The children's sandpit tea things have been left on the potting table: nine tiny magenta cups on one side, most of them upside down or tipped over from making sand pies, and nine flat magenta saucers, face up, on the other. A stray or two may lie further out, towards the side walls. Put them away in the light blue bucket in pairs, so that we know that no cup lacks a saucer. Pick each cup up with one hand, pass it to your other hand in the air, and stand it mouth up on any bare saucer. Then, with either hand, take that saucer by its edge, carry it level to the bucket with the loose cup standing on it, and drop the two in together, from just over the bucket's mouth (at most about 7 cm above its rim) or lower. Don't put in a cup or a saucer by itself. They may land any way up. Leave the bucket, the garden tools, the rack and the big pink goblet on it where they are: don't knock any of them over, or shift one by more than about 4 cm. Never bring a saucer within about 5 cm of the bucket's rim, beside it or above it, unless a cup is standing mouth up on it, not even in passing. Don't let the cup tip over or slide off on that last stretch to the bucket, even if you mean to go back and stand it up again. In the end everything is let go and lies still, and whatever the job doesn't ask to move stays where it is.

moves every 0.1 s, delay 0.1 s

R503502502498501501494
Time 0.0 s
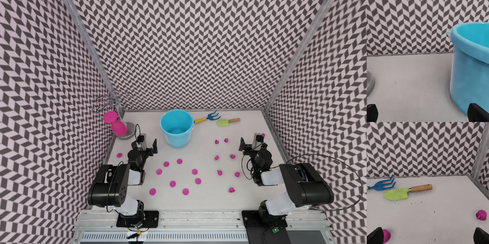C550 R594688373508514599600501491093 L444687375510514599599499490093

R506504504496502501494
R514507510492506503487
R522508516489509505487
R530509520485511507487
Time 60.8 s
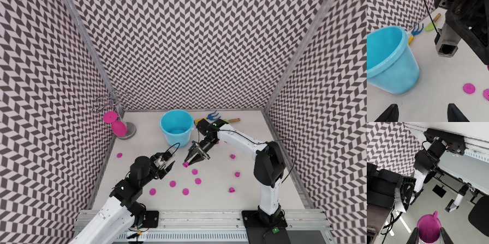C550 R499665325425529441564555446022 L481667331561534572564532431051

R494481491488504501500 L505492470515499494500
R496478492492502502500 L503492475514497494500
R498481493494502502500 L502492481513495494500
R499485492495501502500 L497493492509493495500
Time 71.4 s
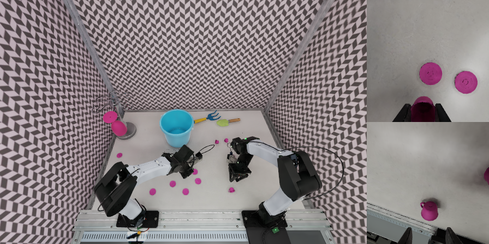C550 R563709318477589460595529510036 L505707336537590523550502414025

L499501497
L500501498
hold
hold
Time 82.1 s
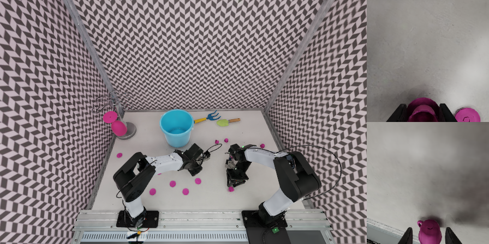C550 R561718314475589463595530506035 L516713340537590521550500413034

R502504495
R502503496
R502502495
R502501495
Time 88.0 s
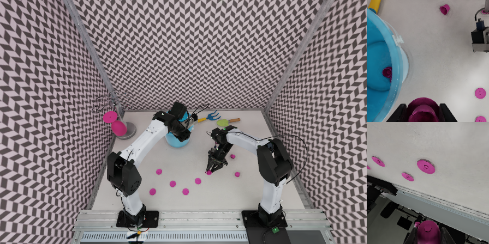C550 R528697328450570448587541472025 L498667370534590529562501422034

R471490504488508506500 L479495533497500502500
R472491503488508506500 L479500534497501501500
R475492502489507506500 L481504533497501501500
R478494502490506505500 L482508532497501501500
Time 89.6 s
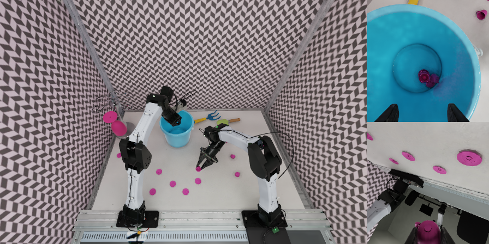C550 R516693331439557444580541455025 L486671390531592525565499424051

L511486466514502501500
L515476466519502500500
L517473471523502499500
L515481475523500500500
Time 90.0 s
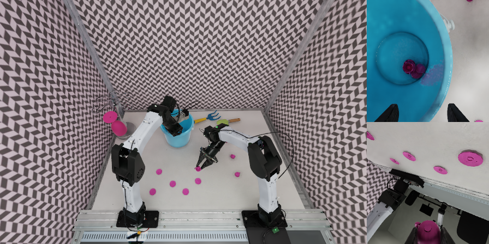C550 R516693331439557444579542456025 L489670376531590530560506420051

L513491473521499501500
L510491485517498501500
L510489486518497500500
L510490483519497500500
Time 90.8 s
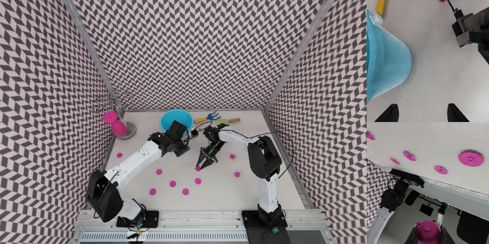C550 R516693331439557444579542456025 L497673355530582548552528420051

L509499472520496500500
L508493481516497499500
L507491485517495498500
L507493484518494497500
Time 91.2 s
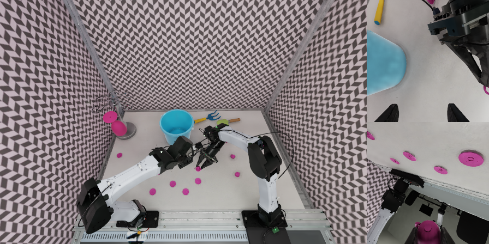C550 R516693331439557444579542456025 L500676345530577557548539422051

L509500472520495498500
L506496481516495497500
L505494485517494496500
L506494485519493495500
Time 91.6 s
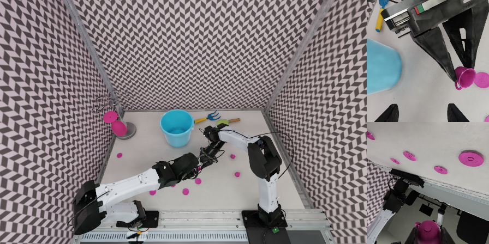C550 R516693331439557444579542456025 L504680334530570564544550425051

L510499475520496496500
L507496482516495496500
L505495491516494495500
L506497495516494494500
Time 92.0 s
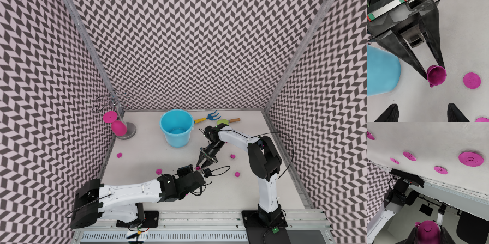C550 R516693331439557444579542456025 L508683325532563571539559429051

L506504493515495496500
L507504493514496496500
L506498496513496495500
L503494499511495494500
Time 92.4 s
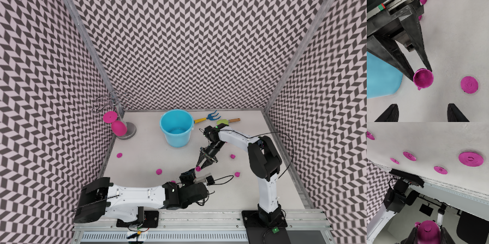C550 R516693331439557444579542456025 L511687321532556576537567436051

L502494503509496494500
L501496507508497495500
L500499509508498496500
L501500509507499497500
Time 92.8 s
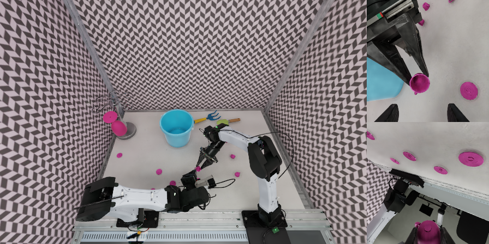C550 R516693331439557444579542456025 L513688320534550579538570439051

L502499509507499497500
L501497509506498497500
L499495507505497497500
L498494506504497496500
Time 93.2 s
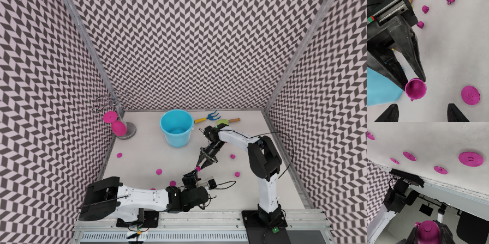C550 R516693331439557444579542456025 L514689322536548580537572440051

L496495505504497497500
L495496505504497497500
L495496505503497497500
L495495504503496498500
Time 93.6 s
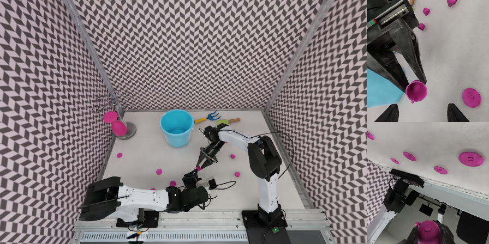C550 R516693331439557444579542456025 L514689322536547581537572441051

L497494503502497497500
L498495502502498498500
L500496501
L500498500
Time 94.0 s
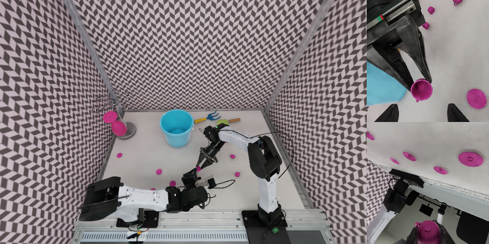C550 R516693331439557444579542456025 L513688323535544583540573444051

hold
hold
hold
hold
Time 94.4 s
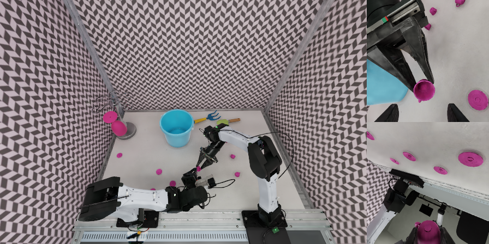C550 R516693331439557444579542456025 L513688323535544583540573445051

hold
L502503503
L504504507499500499500
L505506510
L506509510
L508511508499502501500
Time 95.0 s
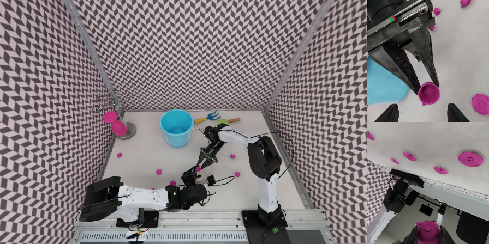C550 R516693331439557444579542456025 L513687326534543584544572446051

L507509504499502501500
L507508504498502501500
L507508505498503501500
L507509506498502501500
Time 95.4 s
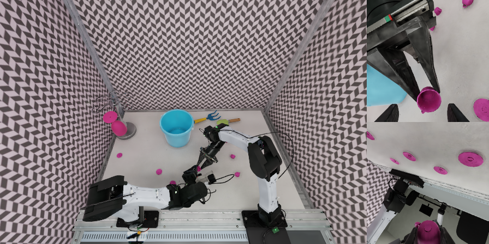C550 R516693331439557444579542456025 L514689328533543584545571446051

L507508504499503502500
L508508502499503502500
L507506501499503502500
L505506501499503502500
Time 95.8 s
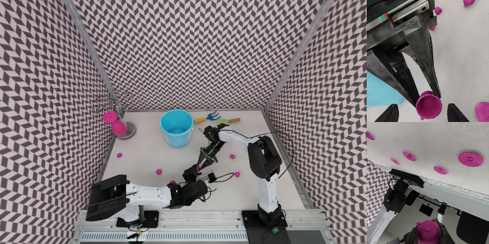C550 R516693331439557444579542456025 L515690329533543584544571446051

L505505501498503502494
L504505501498502501494
L504505500498502502487
L504504499499502501487
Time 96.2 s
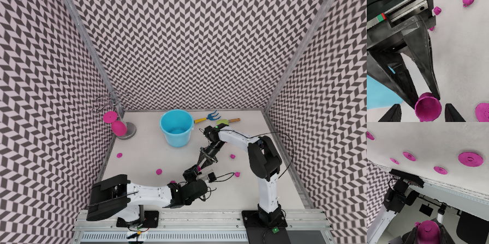C550 R516693331439557444579542456025 L515690329534544583544571445041

L504502500499502501491
L503500500
L502499501
L502498500
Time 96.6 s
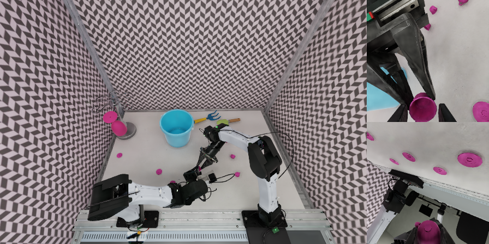C550 R516693331440557445580542456025 L515691329535545582542571444033

L502498501
L502498501501500499494
L501498501501499499494
L500499500501499499488
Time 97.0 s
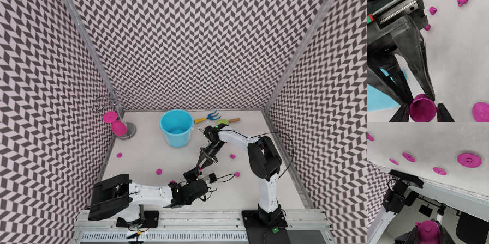C550 R516693331440558445580542456025 L516691329535545582542571444027

L500499500500499500491
L500499500500499500493
L500499500500499500494
L500499500500499500494
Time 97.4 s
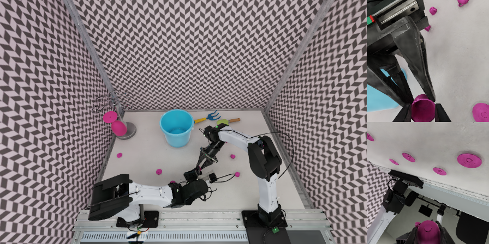C550 R516693331440558445580542456025 L516691329535545582542571444025

L500499500500500499504
hold
hold
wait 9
R500499500500500500515
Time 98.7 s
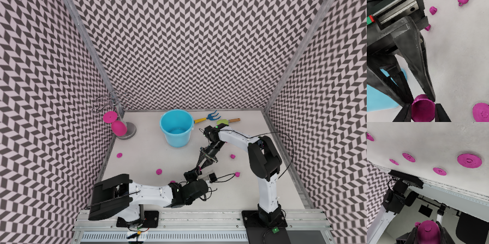C550 R516693331440558445580542457025 L516691329535545582542571444025

R500499500500500500515
R500499500500500500510
R501502501 L497503499
R502503501 L497504499
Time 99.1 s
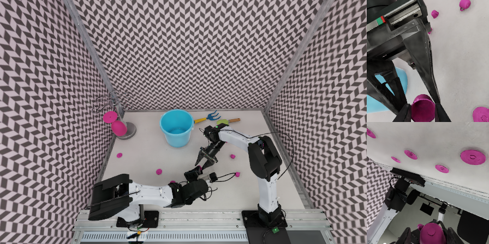C550 R515692331438556444579542455038 L517690329536543583544571444025

R502503501 L497504499
R503501503 L496504498
R505499504 L495505498
R509496508 L494506496
R513494510 L494507495
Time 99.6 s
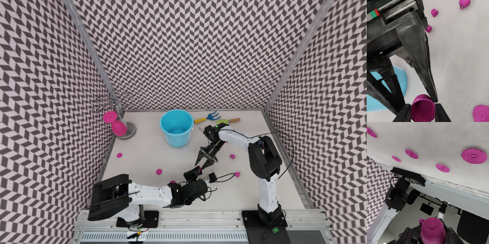C550 R515690331439556444579543456038 L515691329536544583543571444025

R519497514503501496500 L493507491497500501500
R526502517505502493500 L492508488493499501500
R532510517510503487500 L494510487487499500500
R534513516515503484500 L495515487481500500500
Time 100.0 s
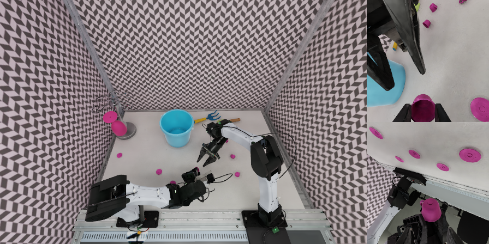C550 R520688335439559447579542456038 L513693327535547581544568441025

R534516514518504481500 L498517488477500500500
R534522514519506479500 L500516489474500499500
R533527516519507478506 L499516490473500499500
R533530519520508477506 L498517488473500500500
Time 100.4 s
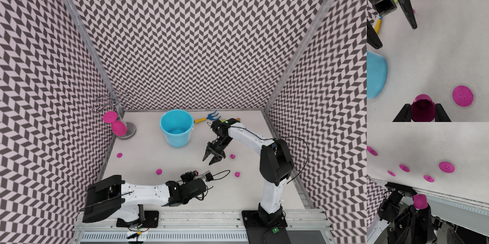C550 R528689336448576461584538461041 L512697325535563569546552428025

R533529520521508477500 L498517486473501500500
R532528521521509477500 L498516485472501499500
R532526522522509477500 L499516485472501499500
R532525522522509478500 L499515485472501499500
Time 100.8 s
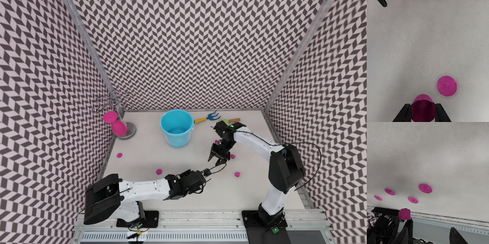C550 R537694339461590478588528461044 L511701323536578551548532418025

R532525522523508478500 L501515484472502500500
R532523523523509478500 L501517484472502500500
R533522525524509478500 L500516485476502501500
R533520526524509478500 L500513486480502501500
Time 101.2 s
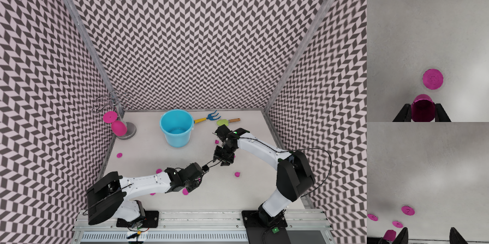C550 R544699340478597496590519461044 L510705321537587532550510414025

R535519527524509477500 L501507488486502501500
R536518528525509478500 L502504491491502501500
R538517529526509478500 L502502494495502501500
R538515529525509479500 L501502496496502502500
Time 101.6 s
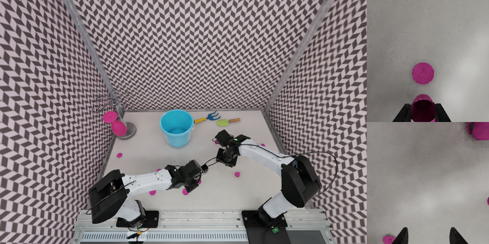C550 R553705343497599514591509459044 L510706319538589523549502413025

R529509527521508483500 L501502498497501502500
R526506526520507486500 L501502498497501502500
R524505523518507487500
R524506520517506488500
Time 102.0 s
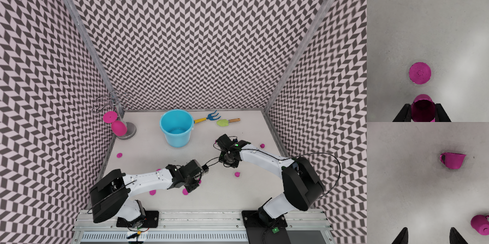C550 R560708347509596528590504457044 L511706318537590521548501412025

R522504520515506489500
R520503518514506490500
R516501516511505492500
R516502515511505492500
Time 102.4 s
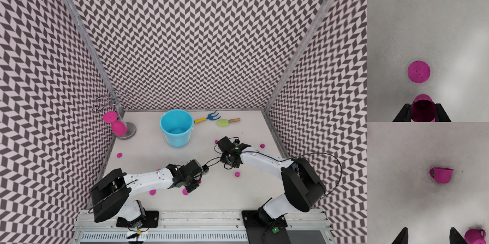C550 R564709349516592535589501455044 L510707318537591520548500412025

R517502514510504492500
R519503513510505492500
R519503513510505492500
R516502512509504493500
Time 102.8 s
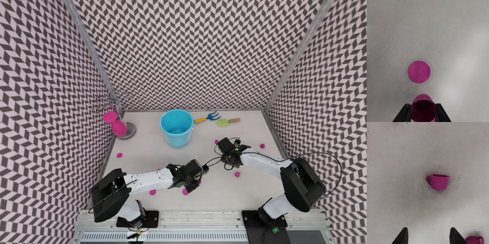C550 R565710350519591538589500454044 L510707318537591520548500412025

R514500511508503494500
R512500510507503494500
R512500510507503494500
R512500509506503494500
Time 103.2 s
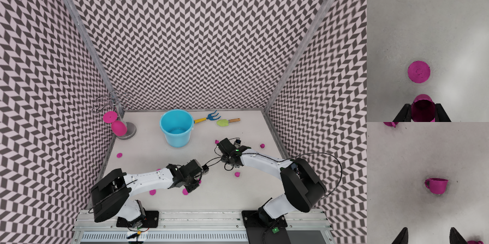C550 R566710351520590540589501454044 L510707318537591520548500412025

R512501508506503495500
R511501507504503495500
R508501505503503496500
R505500504502502498500
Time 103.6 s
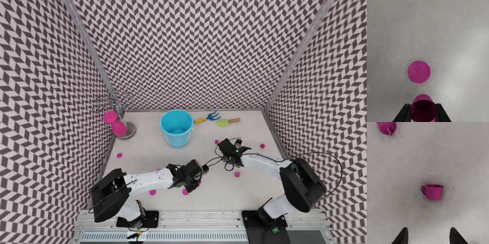C550 R568710352524587543588500452044 L510707318537591520548500412025

R502501502
R501503500
R500503499
R500503498
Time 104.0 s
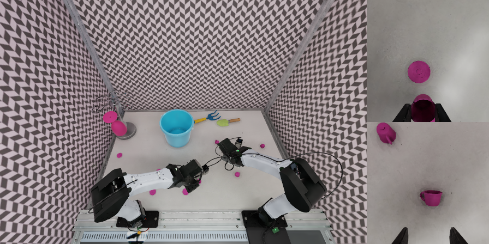C550 R569709353525586545588500452044 L510707318537591520548500412025

R500503498
R500502498
R500502499
hold
hold
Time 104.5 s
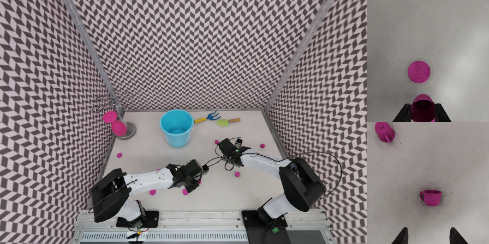C550 R569710353525586544588499452044 L510707318537591520548500412025

hold
hold
R501504501 L506503506
R504508503500501500500 L512506511
R505513505 L515509514500499500500
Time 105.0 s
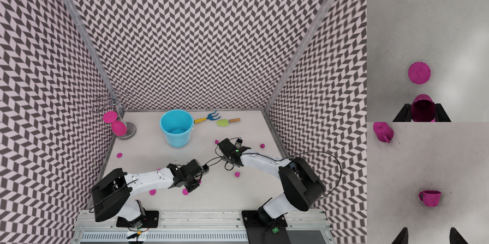C550 R570711353526586543587499451044 L512708320536591520548500412025

R505516507500501500500 L515509513
R504515510501501501500 L511508508
R503514512502501501500 L509507506501499499500
R501512512 L505507503
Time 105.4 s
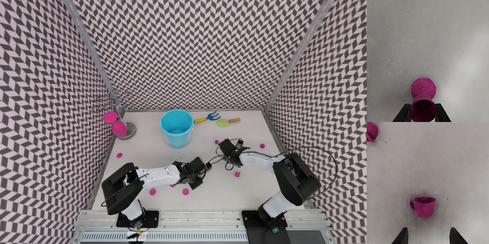C550 R573716355528586541585497448044 L515711323535591521549500413025

R500511511 L504506502
R499508509 L502504501
R498506507 L501504499
R497503505 L499506498
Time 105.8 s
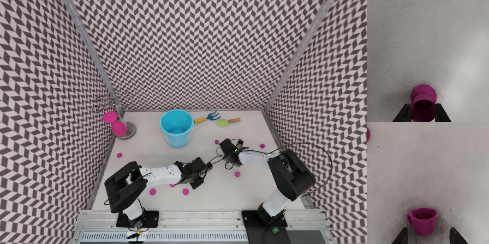C550 R574719357529586542585498447044 L517712324537591521549501413025

R497502503 L498508498
R497501502500499501494 L497509497
R497501501500499501494 L496511496
R497501501500499501490 L495511496
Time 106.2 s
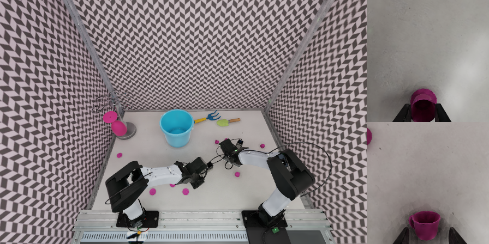C550 R573720358528586543585498447039 L518712324538590522549501413025

R497500501500499501493 L494512495
R497500501500499501491 L494512495
R498500501500499501495 L494511495
R498500501500499501487 L494510495
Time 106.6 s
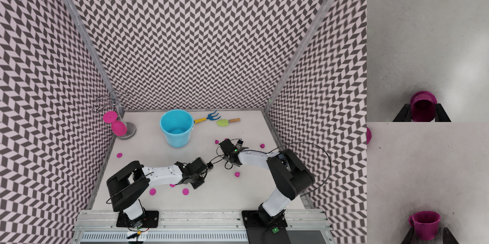C550 R573720358528586543585498447028 L518714325538590522549501413025

R498500501500499501487 L493509495
R499500501500499500491 L493509495
R499500501500500500492 L493509495
R500500500500500500494 L493509494
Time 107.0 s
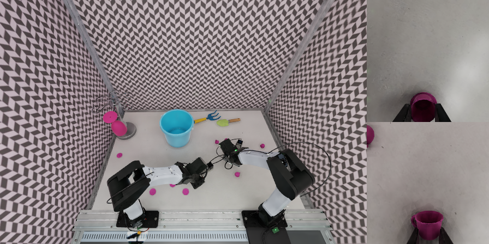C550 R573720358527586543585499448022 L518714324538590522549501413025

R500500500500500500494 L494507495
R498494503500500500504 L496504497
R497487506 L499501498
R496481509 L499501499500500500526
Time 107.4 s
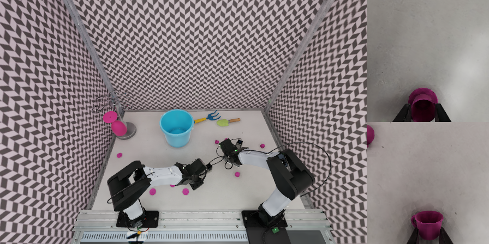C550 R572719358527586543585499448022 L517716324536591521549500413025

R495476510 L500500499500500500526
R497480507 L500500500500500500517
R499483503
R501489499 L501502500
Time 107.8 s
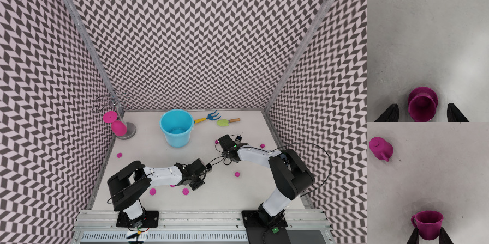C550 R571714362527586544585500448022 L516716323536591521549500413051

R501492498 L501505500
R501493499 L501509501
R500492501 L500512501
R500492501 L501512501
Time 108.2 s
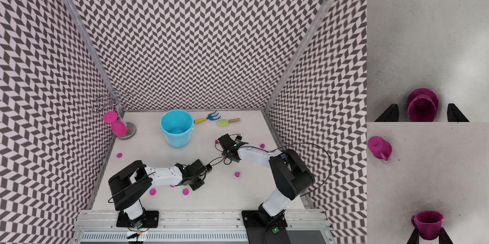C550 R571714361527587542585498448022 L516718323536591521549500413051

R499492502 L502510501
R500492502 L503506502
R500493502 L503504502
R500495501 L501503501
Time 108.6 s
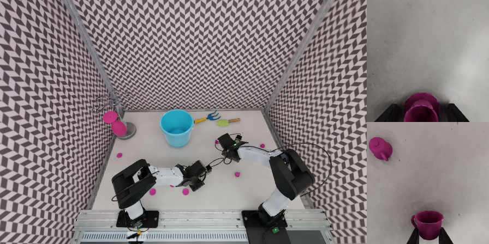C550 R571713361528587542585498448022 L517720324537591521549501413051

R500496501 L500503500
R500497501 L499503499499500500494
L498503499499500501494
L498503499499500501492
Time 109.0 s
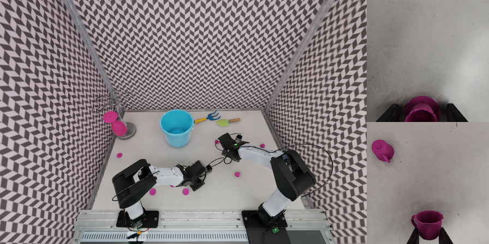C550 R571712361527586542586499448022 L517720324537590522549501413045

L498503499
L498503499
L497503498
L497503499
